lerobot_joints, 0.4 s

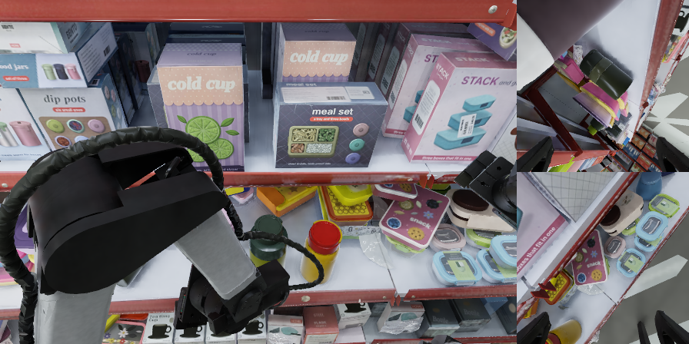R joints -36 66 45 -27 -2 19, 268 -414 360, 57 -37 -74, -73 -64 -25, 93. L joints -57 114 39 -28 -54 25, 229 127 182, 61 55 -57, -76 19 -63, 92. Camera -86 3 757, 73 -3 -68, -3 -100 1
{"right_j1.pos": -35.9, "right_j2.pos": 65.9, "right_j3.pos": 44.8, "right_j4.pos": -26.6, "right_j5.pos": -1.8, "right_j6.pos": 19.5, "right_grip.pos": 100, "left_j1.pos": -57.2, "left_j2.pos": 113.9, "left_j3.pos": 39.0, "left_j4.pos": -27.7, "left_j5.pos": -54.0, "left_j6.pos": 24.8, "left_grip.pos": 99}

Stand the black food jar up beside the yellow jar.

{"right_j1.pos": -35.9, "right_j2.pos": 65.9, "right_j3.pos": 44.8, "right_j4.pos": -26.6, "right_j5.pos": -1.8, "right_j6.pos": 19.5, "right_grip.pos": 100, "left_j1.pos": -45.9, "left_j2.pos": 111.7, "left_j3.pos": 29.8, "left_j4.pos": -15.5, "left_j5.pos": -51.0, "left_j6.pos": 14.3, "left_grip.pos": 100}
